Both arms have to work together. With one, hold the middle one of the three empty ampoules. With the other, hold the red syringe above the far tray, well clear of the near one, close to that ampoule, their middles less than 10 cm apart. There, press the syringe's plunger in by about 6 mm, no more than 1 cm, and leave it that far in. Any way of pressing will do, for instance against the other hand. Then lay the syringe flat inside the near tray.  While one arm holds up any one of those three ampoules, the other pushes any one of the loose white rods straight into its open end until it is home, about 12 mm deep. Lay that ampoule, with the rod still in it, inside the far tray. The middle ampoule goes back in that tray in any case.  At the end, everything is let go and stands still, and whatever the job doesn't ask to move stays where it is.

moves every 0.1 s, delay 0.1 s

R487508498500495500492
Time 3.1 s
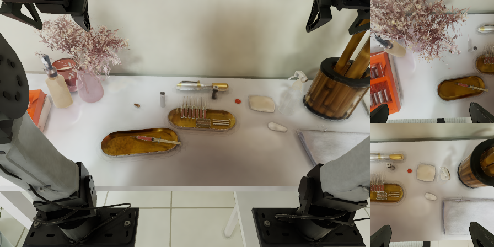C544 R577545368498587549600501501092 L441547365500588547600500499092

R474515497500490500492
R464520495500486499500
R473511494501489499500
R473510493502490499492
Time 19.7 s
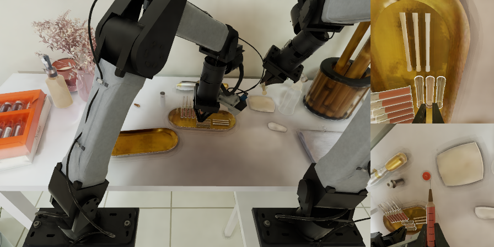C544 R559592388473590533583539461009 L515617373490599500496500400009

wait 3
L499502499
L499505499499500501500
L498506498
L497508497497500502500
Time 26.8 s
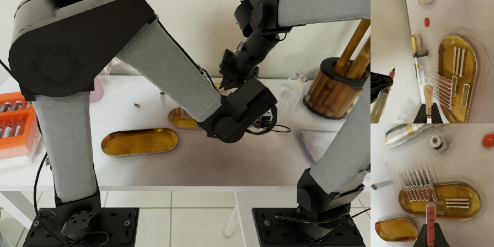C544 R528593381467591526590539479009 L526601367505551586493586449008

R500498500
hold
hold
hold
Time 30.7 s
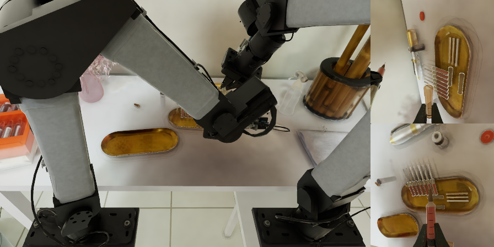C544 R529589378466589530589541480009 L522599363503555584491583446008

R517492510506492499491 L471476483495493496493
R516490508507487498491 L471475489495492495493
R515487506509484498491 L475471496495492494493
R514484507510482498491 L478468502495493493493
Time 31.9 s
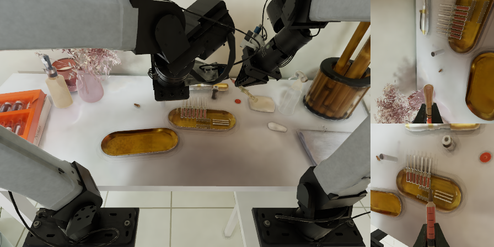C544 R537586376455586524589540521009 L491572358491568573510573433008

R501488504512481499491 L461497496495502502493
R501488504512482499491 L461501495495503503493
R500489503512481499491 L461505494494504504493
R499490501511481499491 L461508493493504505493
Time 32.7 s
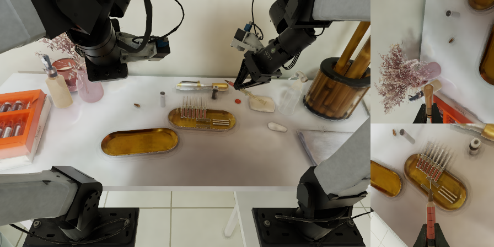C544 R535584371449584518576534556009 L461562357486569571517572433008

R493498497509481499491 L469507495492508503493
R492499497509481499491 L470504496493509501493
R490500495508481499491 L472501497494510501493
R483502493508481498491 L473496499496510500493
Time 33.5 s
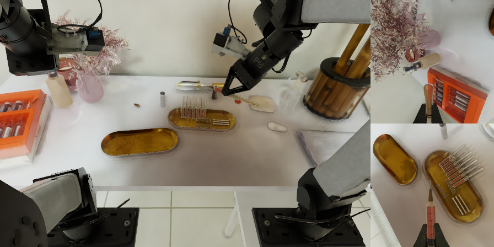C544 R525585365445583510550524583009 L433559353481574564520567428008

R463513493506485498491 L508503505499510498493
R476512497504491497491 L506502504499506498493
R478516498502492496491 L504502504499504498493
R473520499502491496491 L503503504499504498493
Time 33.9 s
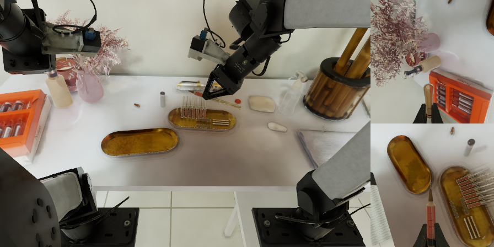C544 R513585361443582507535517592009 L433559353485575565515566427008

R465522497503489496491 L502503503499503499493
R476518500502493496491 L501502502
R476517500502494495491
R471517502503493496491
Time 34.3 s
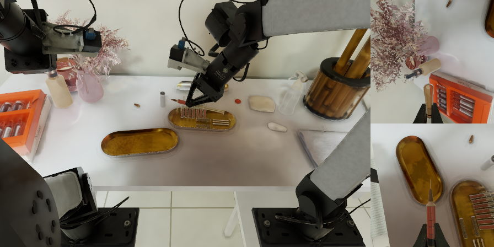C544 R503589358443582502523514596009 L434560354488575565513566426008

R462518501504490496491
R473511506504493497491
R471508508506493498491
R465507508508492499491
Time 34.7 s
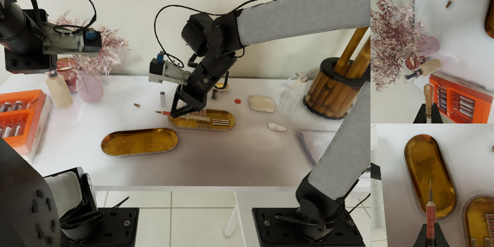C544 R495594354446584496514513598009 L434560354488575565513566426008

R457510505508489499491
R469509506506492498491
R469510508506492498491
R464510508508490499491
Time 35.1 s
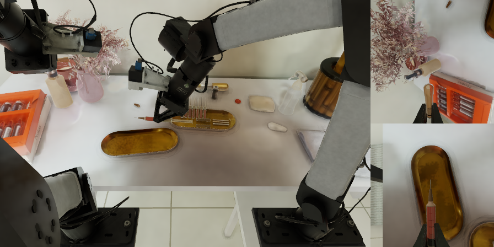C544 R483597351447584493503509600009 L434560354488575565513566426008

R457513505508487499491
R469511506507490499491
R475516509507493499491
R478519511507495499491
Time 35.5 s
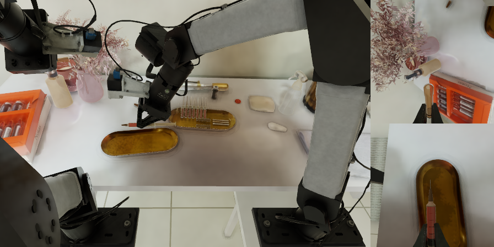C544 R473600349448585490491506599009 L434560354488575565513566426008

R477522509506495499491
R483518508505496499491
R488516510504498499491
R491515512504499500491
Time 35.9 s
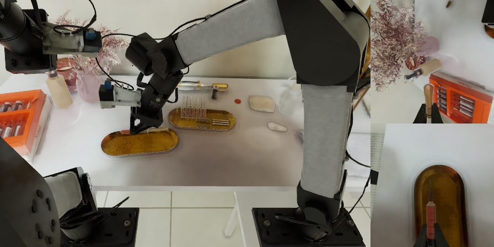C544 R469605348449585490486504599009 L434560354488575565513566426008

R493517512504499500491
R495518510503499499491
R498520508502499498491
R500522507502500497491
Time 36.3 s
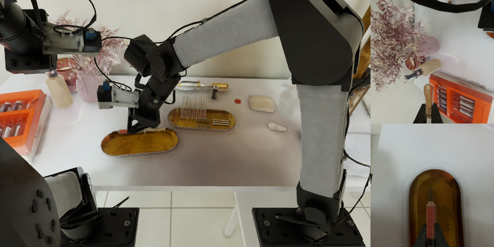C544 R467607350447584491486501599009 L434560354488575565513566426008

R500523506502500497491
R502524505501500497491
R503523504501500496491
R503520503500500496491
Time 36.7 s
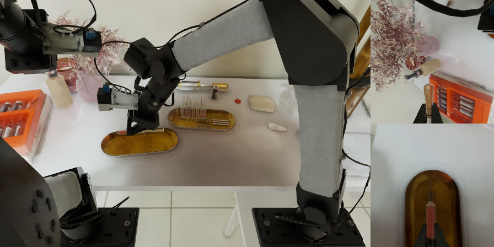C544 R466609351446584492486500599009 L434560354488575565513566426008

R502517504501500497491
R502516504501500497491
R502516504501500497491
R502516504501500497491
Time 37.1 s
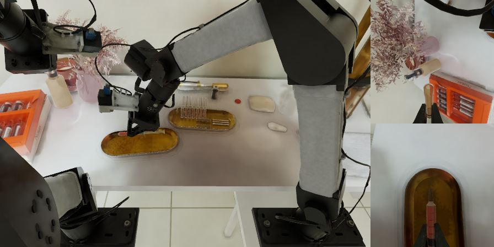C544 R466610351447584492486500599009 L434560354488576565513566426008

R502514504501500497491
R502508503
R501503502
hold
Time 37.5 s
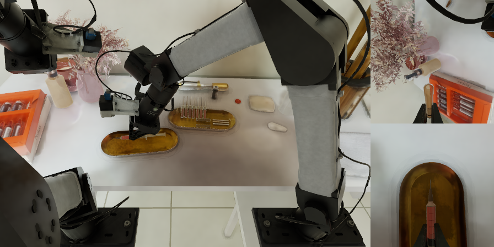C544 R467613351449586492486500599009 L434560354488576564513566426008

hold
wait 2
R500506501
R500513501
R501517499
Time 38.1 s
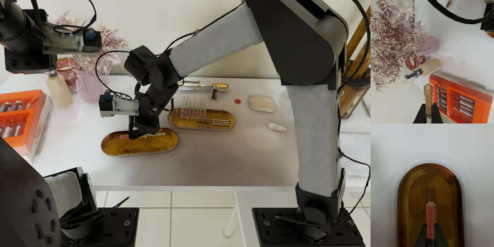C544 R466614352448585493485499599009 L434560354488575565513566426008

R502517498
R502510499
R501504500
R501501500499500500514
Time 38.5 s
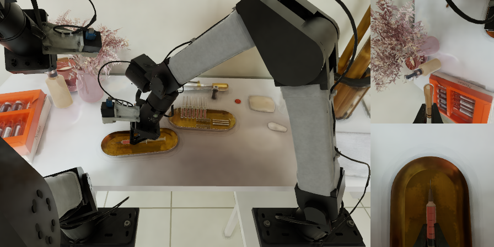C544 R466619351449586493485500599009 L434560354488575565513566426008

R500500500499500500513
R500500500499500500510
hold
hold
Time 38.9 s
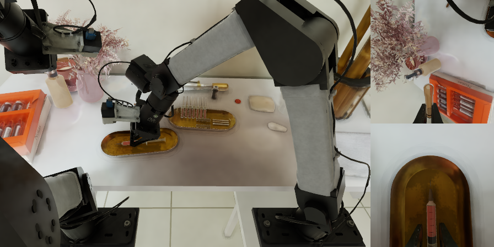C544 R467619351449586493485500599021 L434560354488575565513566426008

hold
R498494500500500501500
R497490500501500502500
R496482502502500504500
R495475504504500505500
R494467504505500507500
R492459505506500509500
R508452509505501507500
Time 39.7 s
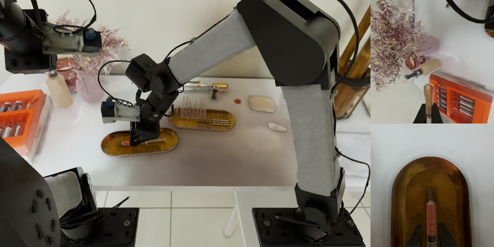C544 R466617352448585494485499599021 L434560354488575565513566426008

R525451512504503504500
R537461516503504503500
R541474518503504503500
R543486513502503501500
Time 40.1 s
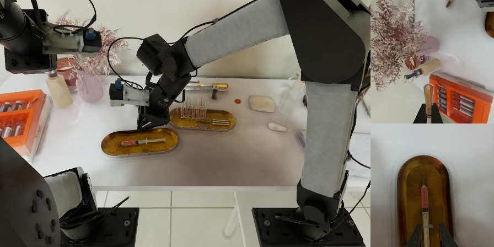C544 R474607355447585497489496599021 L434560354488575565513566426008

R531491507
R529489507502501502500
R532487509502501502500
R540487511502503501500
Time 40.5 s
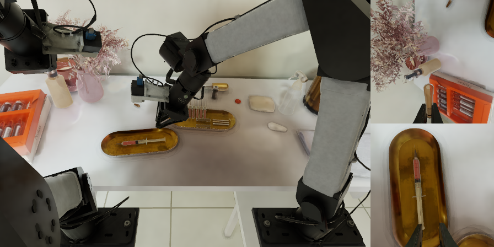C544 R486607359449586498493497600021 L434560354488575565513566426008

R529487509502502502500
R529488508503501502500
R532489508502501501500
R540490510502502501500
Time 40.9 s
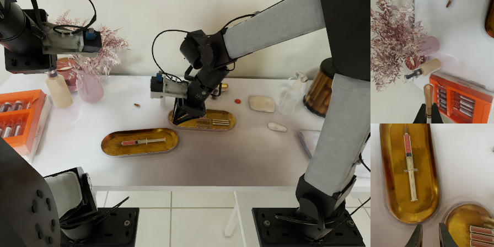C544 R497607362450587500497498600021 L434560354488575565513566426008

R529489509503501502500
R529489507503501502500
R532490507502501501500
R540490510502502500500
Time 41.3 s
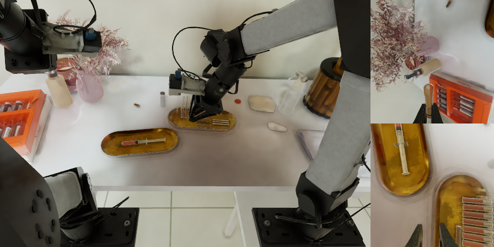C544 R509607366452588501500499600021 L434560354488575565513566426008

R529490508504501501500
R528490508504500501500
R532491508503501501500
R538492511503502500500
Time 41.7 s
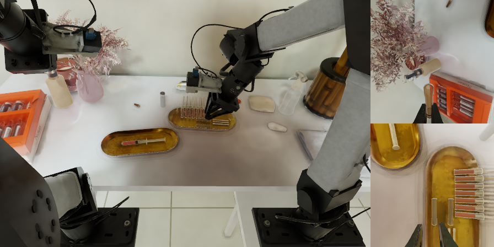C544 R520608369454589502504500600021 L434560354488575565513566426008

R528491510504501501500
R519498508504499501487
R514504507504499501487
R514509505503500501494
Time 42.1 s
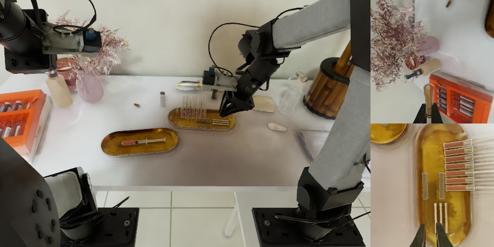C544 R530608372455589504507499600011 L434560354488575565513566426008

R511510502
R506512498
R502511499
R501511498
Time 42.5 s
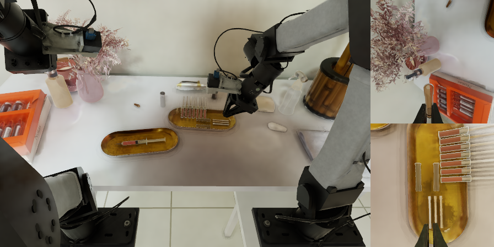C544 R533611373455589506507497600007 L434560354488575565513566426008

R501510498
R501509498
R501509498
R501509498
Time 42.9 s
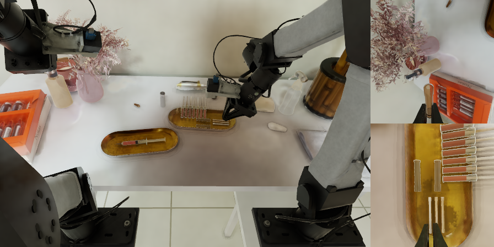C544 R533615373455589506506497600007 L434560354488575565513566426008

R501506498
R501503498
hold
hold
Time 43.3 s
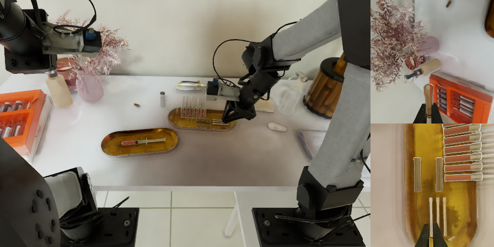C544 R533616373455589505506497600007 L434560354488575565513566426008

hold
R501502500499501501514
R500503501499501501514
R500503501499500501495
R500501501500500501488
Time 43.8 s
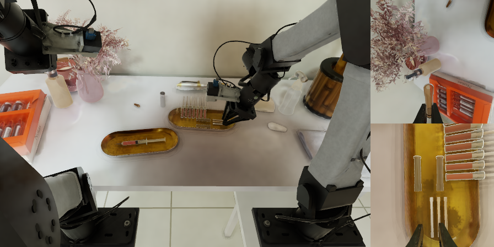C544 R533617373455589505507498600017 L434560354488575565513566426008

R500499502500500501495
R500498502
R500498502
R500498502
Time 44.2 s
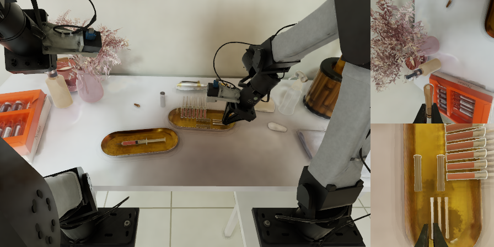C544 R533618373454589504506499600007 L434560354488575565513566426008

R500498502
R499498502
R499498502
R500498502
R500498502
R500498502
R500498502
R499498503
R499499502
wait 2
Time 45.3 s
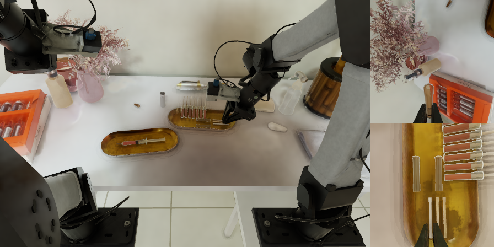C544 R533617373454589504507498600007 L434560354488575565513566426008

hold
R500503499
R500505498498500499500
R501508497
R501509497497500499500
R500506498
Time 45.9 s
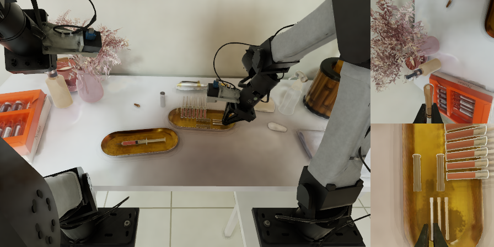C544 R533619373454589503507500600007 L434560354488575565513566426008

R500503499
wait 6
R500502499
hold
hold
hold
R501501499
R501501499
R501501499
hold
hold
hold
hold
hold
R501501499
hold
hold
hold
hold
R501501500500500500492
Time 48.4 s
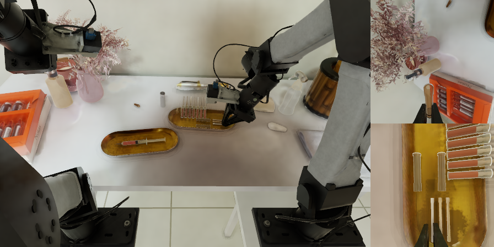C544 R533619372454589502507501600007 L434560354488575565513566426008

R501501500500500500492
hold
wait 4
R500498500501500500498 L515504501501502499493
R500495501 L529508503503505499493
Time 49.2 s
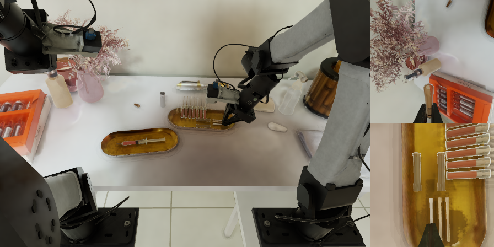C544 R533619373454589502507501600002 L434560354488576565513566426008

R500493502503500500498 L539513504503506498493
R500492502503500500498 L528507500504502499493
R500488504505500501498 L526506500504500498493
R500483505506500501498 L529508501504500498493
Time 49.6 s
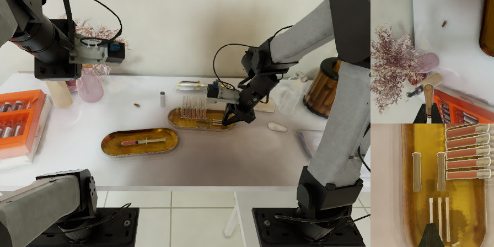C544 R533619373454589502507501600002 L446564356496574567505568426008

R499479506508500501498 L536510502504501498493
R498479506508500502498 L523507501503499499493
R497475506509500503498 L522507501503498499493
R496473506509500504498 L526507502504499499493
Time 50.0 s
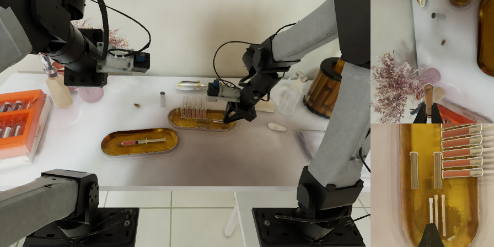C544 R534618373456590505507498600002 L458567357502572570500570428008

R495470507510499504498 L534510502505501498493
R495474506508499504498 L522507502504498498493
R496472502506502504498 L522508502503498499493
R496469499504504504498 L527508504504500499493
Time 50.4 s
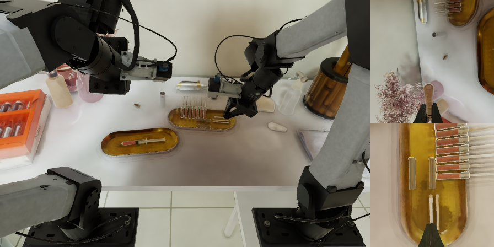C544 R534614375455589509507493599002 L469570358507568573496573432008

R497464497503507504498 L535511504504502499493
R497469499503506504498 L523510503
R496474500502509504498 L523509503503499499493
R497479499501512504498 L528510505504501499493
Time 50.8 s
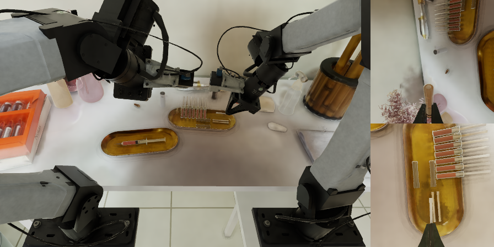C544 R534609373456589512513493599002 L481573359512566575492575435008

R497479497500514504498 L535511504505503499493
R496482496500511504498 L523511502
R496484495499512504498 L522513505503502500493
R496485493499514504498 L525514510505503499493
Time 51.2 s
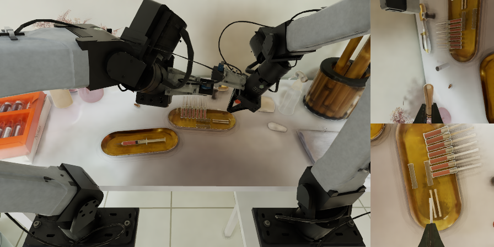C544 R535606373457589515525496597002 L492576361517562577489579439008

R496484492498516505498 L532519512504506500493
R496484496500512504498 L520517506502505502493
R496484496500513504498 L518519509504508503493
R496484493499515504498 L521520514507513501493
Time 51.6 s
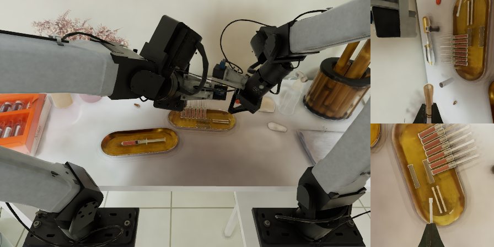C544 R535605371459589517538500592002 L501581365523557579489582444008

R496484492499515505498 L521525514505515503493
R497483493499516505498 L518532515504516505493
R497484493498517505498 L520531519505518503493
R497484493499517504498 L519532519505518504493
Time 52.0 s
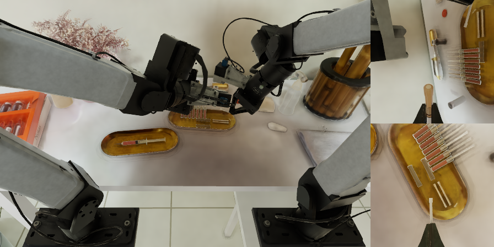C544 R535603368461590520552504585002 L507586373534547581485588455008

R495485495499515504498 L518534516504519505493
R494487496499513504498 L518530513504518504493
R494488498499510504498 L517526511504517503493
R494488498500508504498 L515522507503515502493
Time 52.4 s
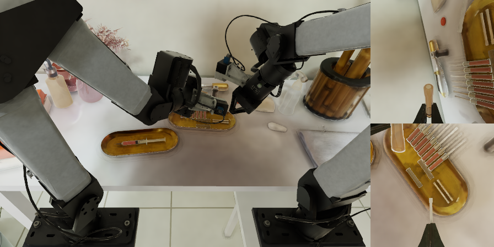C544 R535602367463590523564507577002 L512595380545542579478591465008

R494488499501506504498 L511516503501512502493
R495488499502504503498 L512511497500508502493
R495487499503502503498 L513505495501506500493
R496487499504500503498 L513502495501504500493
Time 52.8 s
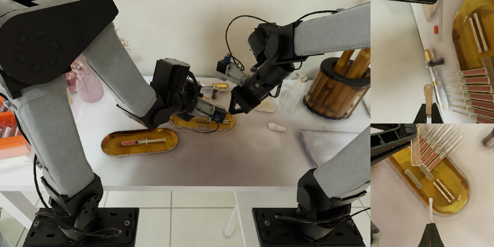C544 R535602367464591523569509572002 L515600382552541575473591469008

R496487499504500503498 L513504493500503500493
R495488499504499503498 L513503492500503500493
R496491499502499503498 L512503493
R497496498 L510503494
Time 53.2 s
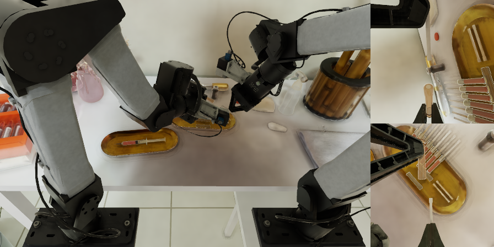C544 R534600367464590526569507572002 L518600380554540574472592471008

R497498498 L507503496
R498498499 L504502499
R498499499 L502501500
L503501500
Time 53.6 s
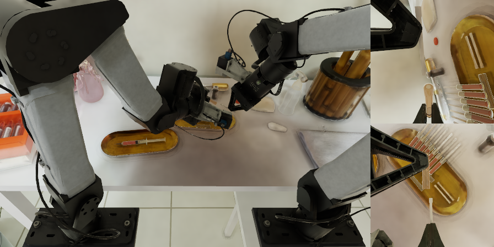C544 R534599367462589526568508572002 L520601379555540573472591471008

L503500500
L503500500
L502500500
L502499501
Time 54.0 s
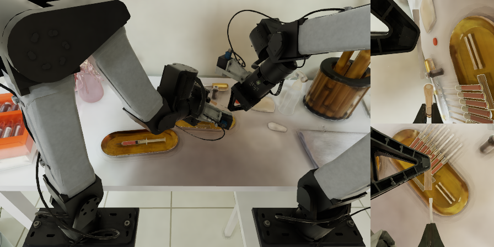C544 R533599367462589525568509573002 L520601379555541573471591471008

L502499501
L501498501
L501498501
L501497501
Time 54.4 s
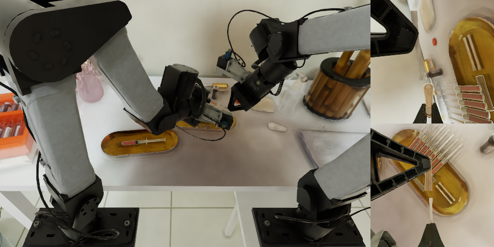C544 R533599367462589525568509573002 L520602379554541573472591470008

L501497501
L501497501
L501497501
L501498501
L501498501
L501498501
L501498501
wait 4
L502498499500501500493
L505497497501502500493
L506497497
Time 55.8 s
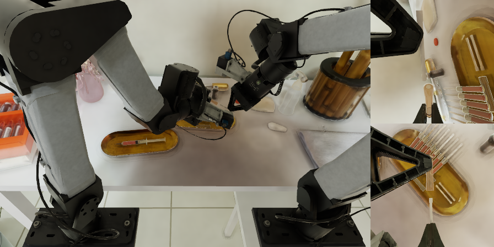C544 R533599367462589525568509573002 L521601379555540574472591471008

L505498496500502500493
L504498497
L503499497
L501499498
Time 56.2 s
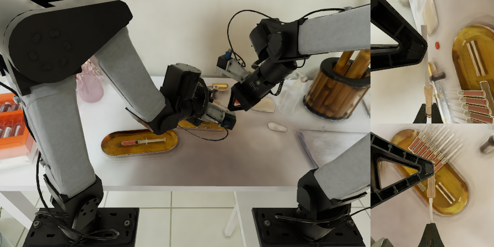C544 R533599367462589525568509573002 L522601378556540573472592471008

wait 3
L501499498500501500493
L500499498
L500498498
L500499498
L500498498
L500499498
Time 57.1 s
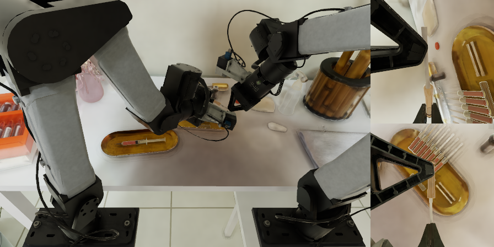C544 R533599366462589525568509573002 L523601378556540573472592471008

L500499498
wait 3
R499500502
R497500504
R495500506
R493500508
